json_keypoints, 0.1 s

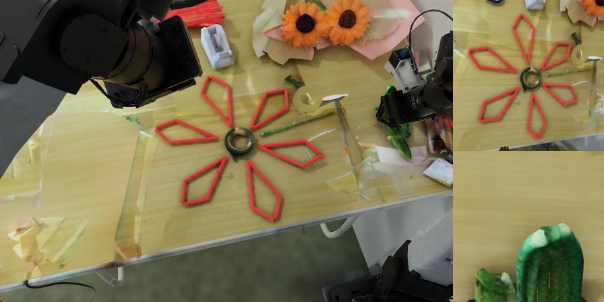R 346 -474 22, 35 2 -94, 6 -100 0, 61. L 304 -12 321, 44 -31 -84, 1 -94 34, 27. Camera -4 1 703, 44 -13 -89, -23 -97 3
{"right": {"points": [303.9, -476.1, 134.7, 343.1, -433.6, 22.0, 348.0, -514.4, 22.3]}, "left": {"points": [251.1, 24.7, 422.0, 304.0, -34.2, 328.8, 303.8, 10.3, 312.6]}}

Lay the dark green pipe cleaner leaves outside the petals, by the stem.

{"right": {"points": [301.1, -474.3, 169.3, 350.4, -439.1, 58.6, 354.9, -516.8, 63.4]}, "left": {"points": [251.2, 24.6, 421.8, 304.1, -34.5, 328.7, 303.8, 10.6, 312.2]}}
